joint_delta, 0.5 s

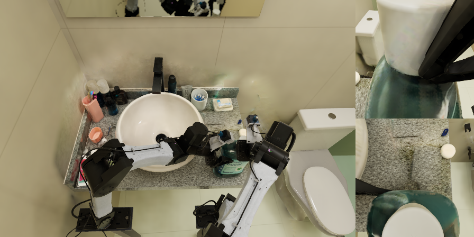R joints -36 52 61 -73 -22 -31, 194 -291 229, 57 6 -82, 2 -100 -6, 41. L joints -59 105 64 15 28 8, 201 -250 166, 2 -92 -39, -100 -5 8, 70. Camera -144 -37 940, 55 -2 -84, -2 -100 1

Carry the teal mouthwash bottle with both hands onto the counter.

R504479457585473482489 L502532474630468496459
